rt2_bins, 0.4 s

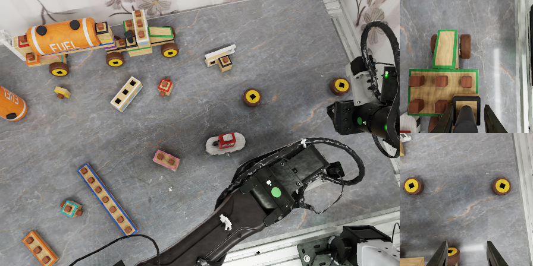R 309 -354 155, 50 -4 -87, -7 -100 0, 47. L 177 -201 110, -1 -46 -89, -100 1 0, 37. Camera 162 7 759, 26 -6 -96, -22 -98 0

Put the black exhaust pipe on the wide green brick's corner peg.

0 128 128 128 128 128 128 125 127 129 132 128 128 127 154
